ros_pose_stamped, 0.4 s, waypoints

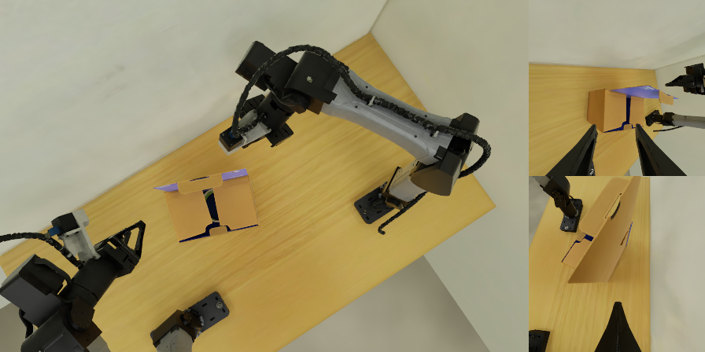R 275 -42 245, -6 63 -77, 99 10 1, 0. L 241 238 267, 43 -61 -66, -16 -77 61, 51. Camera 128 7 949, 10 -6 -99, -53 -85 0
right_pose: {position: {x: 0.2750, y: -0.0419, z: 0.2453}, orientation: {x: -0.629, y: -0.700, z: -0.228, w: 0.248}}
right_gripper: {position: 0.0000}
left_pose: {position: {x: 0.2410, y: 0.2383, z: 0.2672}, orientation: {x: 0.912, y: 0.001, z: 0.235, w: 0.336}}
left_gripper: {position: 0.0510}

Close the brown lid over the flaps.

right_pose: {position: {x: 0.2661, y: -0.0054, z: 0.2567}, orientation: {x: -0.602, y: -0.716, z: -0.224, w: 0.274}}
left_pose: {position: {x: 0.2409, y: 0.2380, z: 0.2674}, orientation: {x: 0.912, y: 0.000, z: 0.235, w: 0.337}}
left_gripper: {position: 0.0504}
